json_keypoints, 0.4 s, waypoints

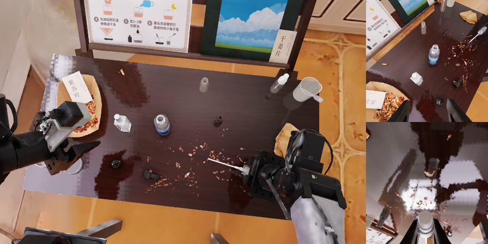R 254 -204 57, 18 33 -93, -98 16 -13, 20. L 269 153 207, 46 -57 -68, -77 -64 1, 50. Camera 179 -53 760, 24 3 -97, 14 -99 0
{"right": {"points": [232.7, -243.7, 168.6, 273.5, -207.1, 60.0, 234.2, -200.7, 54.8]}, "left": {"points": [213.6, 221.4, 288.4, 241.9, 130.8, 207.3, 295.6, 175.1, 206.4]}}

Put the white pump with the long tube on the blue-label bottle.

{"right": {"points": [232.5, -215.8, 203.7, 284.0, -177.3, 100.9, 252.6, -182.3, 88.9]}, "left": {"points": [213.6, 221.6, 288.4, 241.9, 131.0, 207.2, 295.5, 175.1, 206.4]}}
